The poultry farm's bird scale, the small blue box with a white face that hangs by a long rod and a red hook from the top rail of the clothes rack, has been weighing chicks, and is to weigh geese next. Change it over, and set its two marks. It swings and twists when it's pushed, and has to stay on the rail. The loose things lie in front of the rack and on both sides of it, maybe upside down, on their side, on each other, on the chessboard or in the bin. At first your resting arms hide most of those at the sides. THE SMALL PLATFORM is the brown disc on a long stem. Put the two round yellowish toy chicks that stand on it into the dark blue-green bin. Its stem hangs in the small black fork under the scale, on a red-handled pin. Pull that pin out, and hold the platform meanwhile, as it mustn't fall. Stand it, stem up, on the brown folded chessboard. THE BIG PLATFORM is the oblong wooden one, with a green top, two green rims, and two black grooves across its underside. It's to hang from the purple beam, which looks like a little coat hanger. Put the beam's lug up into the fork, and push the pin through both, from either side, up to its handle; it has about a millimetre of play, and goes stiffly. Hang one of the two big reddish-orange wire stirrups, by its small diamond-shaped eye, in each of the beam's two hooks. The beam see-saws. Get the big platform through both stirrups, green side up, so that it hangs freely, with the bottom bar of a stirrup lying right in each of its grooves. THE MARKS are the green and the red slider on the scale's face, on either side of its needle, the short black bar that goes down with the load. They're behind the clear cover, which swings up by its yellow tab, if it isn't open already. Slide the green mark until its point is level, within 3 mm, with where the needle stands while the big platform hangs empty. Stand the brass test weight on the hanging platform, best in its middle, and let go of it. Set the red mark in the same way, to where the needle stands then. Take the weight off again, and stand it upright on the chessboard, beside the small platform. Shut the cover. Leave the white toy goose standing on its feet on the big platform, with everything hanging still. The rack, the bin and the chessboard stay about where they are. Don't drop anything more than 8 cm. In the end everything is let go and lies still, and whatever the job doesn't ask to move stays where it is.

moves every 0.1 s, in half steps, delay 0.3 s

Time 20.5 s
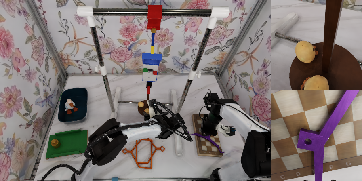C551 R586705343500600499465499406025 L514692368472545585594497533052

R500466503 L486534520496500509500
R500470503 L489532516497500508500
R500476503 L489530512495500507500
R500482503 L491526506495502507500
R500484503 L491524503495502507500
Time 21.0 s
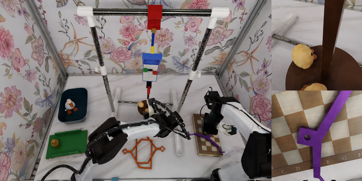C551 R586701343500600498465498406025 L514693371472545585595497532052

R501484506 L491524503497500508500
R501484506 L489522502497500508500
R501486506 L491518503497500508500
R500492503 L492514501498500506500
L496508502
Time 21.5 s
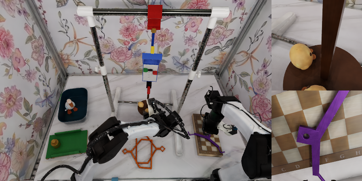C551 R586700343500600498465498406025 L514695372472545585595498532052

hold
hold
hold
hold
L500498500500500500463
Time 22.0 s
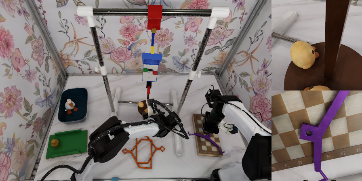C551 R586699343500600499465499406025 L512697373471545584595501532052

L500498500500500500463
L500498500500500500480
L498498499500500500491
L500498500500500500492
L500498500500500500492
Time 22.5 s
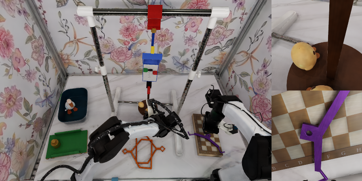C551 R586699343500600500465500406025 L512697373471545584595501532024

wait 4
L504482488
L506464477
L515438450
L523414428
L508400425507500493490
L480398435511498491490
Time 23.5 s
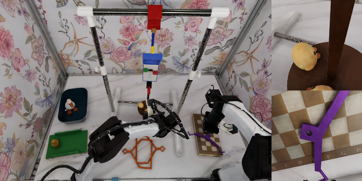C551 R586699343500600500465500406025 L512697371470546583595504532024

L447396453511496491490
L431400466511494491490
L428410470510496492490
L427416471510498492490
L424424476509500494490
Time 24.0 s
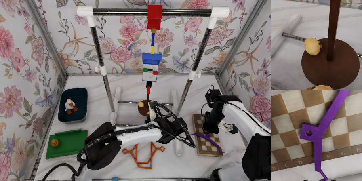C551 R586699343500600500465500406025 L513684360474546585596500530024

L420426481509502494490
L420430488508502496490
L421434494507504497490
L426440497505506496490
L428448501502508497490
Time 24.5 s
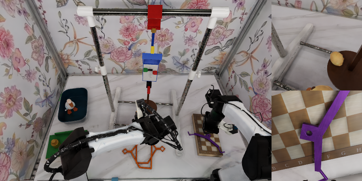C551 R586699343500600500465500406025 L498671355475544586595496530024

L429454504501510496490
L429460507498512496490
L430464510496514495490
L432468514496516495490
L435474516493518495490
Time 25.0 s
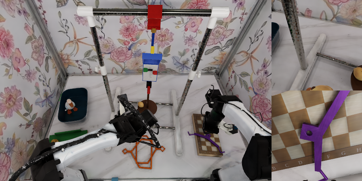C551 R586699343500600500465500406025 L483663355475543587596496529024

L440476519493520495490
L445480523492522497490
L448484525492524497490
L452488527492526497490
L455488530495526497490
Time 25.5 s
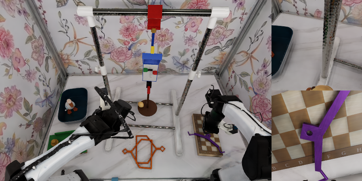C551 R586699343500600500465500406025 L462659358477548585596497528024

L460488533495528497490
L462488534495530497490
L464490538495532497490
L466488542497532498490
L469488549497532498490
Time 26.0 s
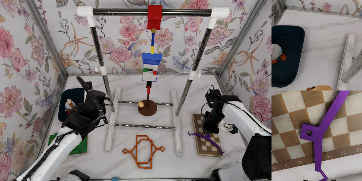C551 R586699343500600500465500406025 L446660363480556580597501524024

L470482554498532499490
L471476560501532498490
L469476562502534501490
L469480562500534503490
L468486563498532503490
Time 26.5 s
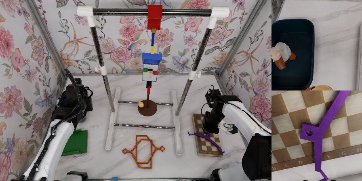C551 R586699343500600500465500406025 L431666369485567573599504516024

L469490562497532505490
L471496560494532505490
L473502559492530504490
L473506559491530506490
L476510559488528506490
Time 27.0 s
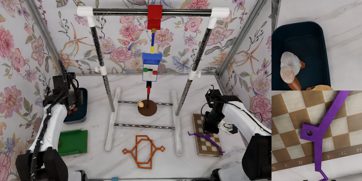C551 R586699343500600500465500406025 L419670380492574567600508504024

L476512559488528506490
L482514558487528508490
L484518555487526508490
L491522552485526507490
L492524550484524509490
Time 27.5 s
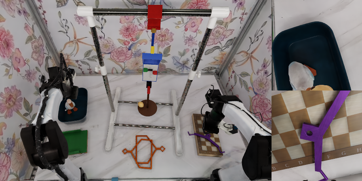C551 R586699343500600500465500406025 L410677391496582557599512490024

L493526549483522507490
L495528545482520509490
L501530544480520511490
L507534542480520511490
L512548535484518509490
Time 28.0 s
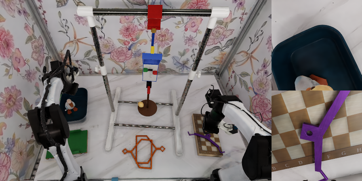C551 R586699343500600500465500406025 L406686401498589545596515475024

L517562529487514505490
L515546517493510503490
L511544520499506502490
L510540524506506499490
L512530525508504499490
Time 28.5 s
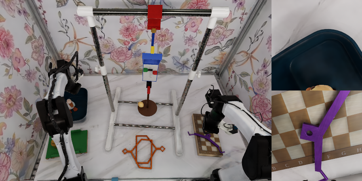C551 R586699343500600500465500406025 L405698407495594533592517465024

L513542524507504497490
L513542526508504499490
L512540528508504499490
L513530526508504499490
L513524526508504499490
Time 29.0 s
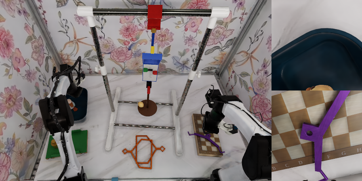C551 R586699343500600500465500406025 L404706408495595531592517464024

L513520524508504499490
L514520522507504497490
L515520520507504497490
L515520517505504496490
L515520517507504497490
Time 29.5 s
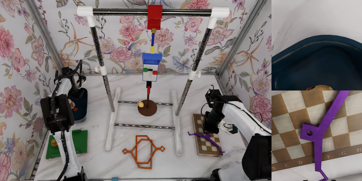C551 R586699343500600500465500406025 L404712409494595532592517464024

L516520519507504497490
L515514517505504496490
L515508517505504496490
L516502516507504497490
L515496517507504497490
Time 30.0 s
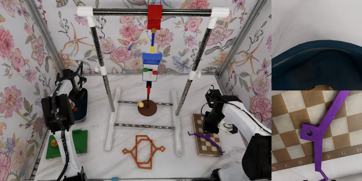C551 R586699343500600500465500406025 L404716410494595532592518464024

L515496517507504497490
L516494516507504497490
L514494515507502497490
L514496512505502496490
L507498507
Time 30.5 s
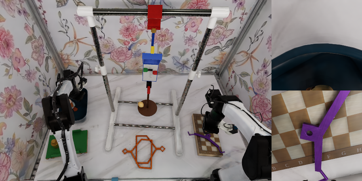C551 R586699343500600500465500406025 L404717410494595532591518463024

L503498502
hold
hold
hold
hold
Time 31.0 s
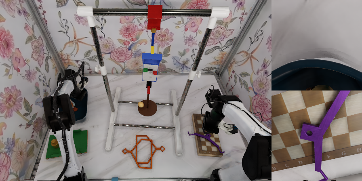C551 R586699343500600500465500406025 L406717412496594534591518462024

L498500499500498500523
L500500500500500500523
L500500500500500500516
hold
hold
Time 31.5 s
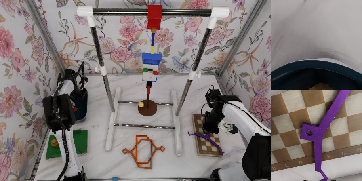C551 R586699343500600500465500406025 L406717412496594534591517462037

hold
L500476497
L500452493
L502412487
L501374484
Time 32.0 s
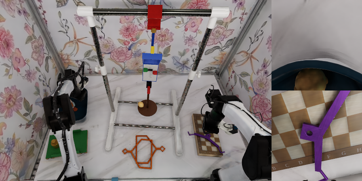C551 R586699343500600500465500406025 L406717412496594534591517462045

L507348476504502501500
L512336465509506501500
L523366450513514499500
L530402443516520499500
L539440437515524496500
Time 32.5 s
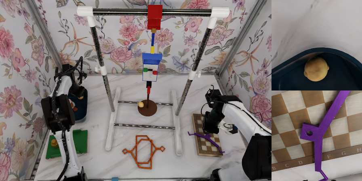C551 R586699343500600500465500406025 L406705411497594534591517462045

L542458444518526495500
L543460452523526492500
L545456456526528491500
L550452457530528489500
L552454456528526488500
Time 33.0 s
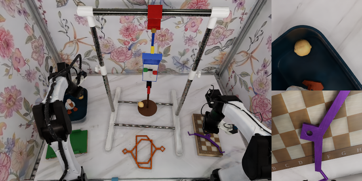C551 R586699343500600500465500406025 L413693399504592539588516454045

L556462454527524485500
L556466454526524484500
L562472453524524483500
L564474454524524483500
L567476456523524482500
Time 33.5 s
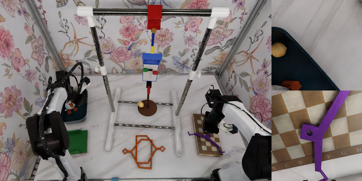C551 R586699343500600500465500406025 L422690388518587546582513444045

L568478455521522480500
L573478458521522480500
L577480456521522480500
L576480458520520478500
L576482460519520477500
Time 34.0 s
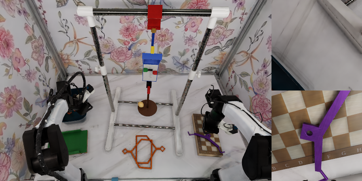C551 R586699343500600500465500406025 L433691377533580550577507437045

L577484463517518475500
L578484464517516475500
L580484466515514474500
L579482470515514474500
L582480477518512474500
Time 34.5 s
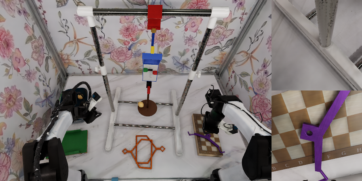C551 R586699343500600500465500406025 L447692368549572550570502429045

L583480482518512474500
L586478489518510474500
L583474499518508474500
L582470511520506475500
L581466520519504477500
